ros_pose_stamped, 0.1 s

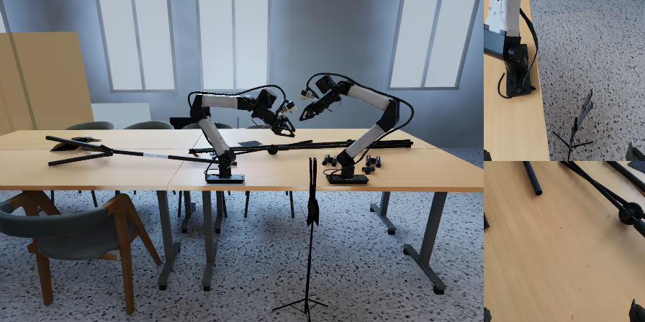R 126 -101 308, 36 66 -66, 88 -48 0, 92. L -87 -10 282, -16 -84 -52, -98 20 -1, 92. Camera -1335 174 594, 94 3 -34, 3 -100 -1
right_pose: {position: {x: 0.1256, y: -0.1007, z: 0.3084}, orientation: {x: -0.781, y: -0.467, z: -0.357, w: 0.211}}
right_gripper: {position: 0.0918}
left_pose: {position: {x: -0.0871, y: -0.0098, z: 0.2817}, orientation: {x: 0.550, y: -0.675, z: 0.315, w: 0.378}}
left_gripper: {position: 0.0918}

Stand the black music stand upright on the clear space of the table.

right_pose: {position: {x: 0.1219, y: -0.0991, z: 0.3094}, orientation: {x: -0.776, y: -0.467, z: -0.364, w: 0.216}}
left_pose: {position: {x: -0.0939, y: -0.0111, z: 0.2827}, orientation: {x: 0.549, y: -0.669, z: 0.320, w: 0.385}}
